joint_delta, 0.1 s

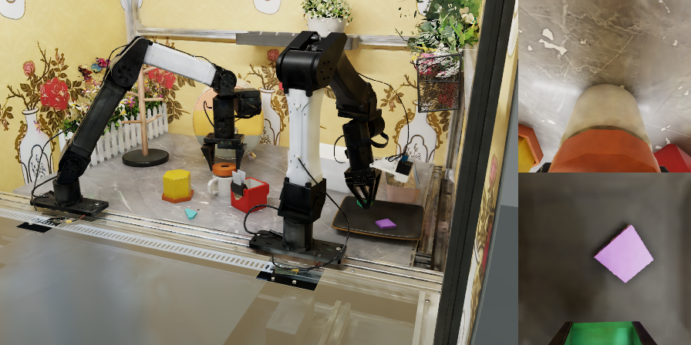R joints -16 87 50 -52 14 78, 221 -415 59, -6 -25 -97, -100 6 4, 43. L joints -50 123 102 -69 2 -61, 269 -10 78, -2 -1 -100, 21 -98 0, 68. Camera -887 -568 528, 87 34 -34, 37 -93 0

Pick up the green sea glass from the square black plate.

R502471539447494501493 L501505493516486495489
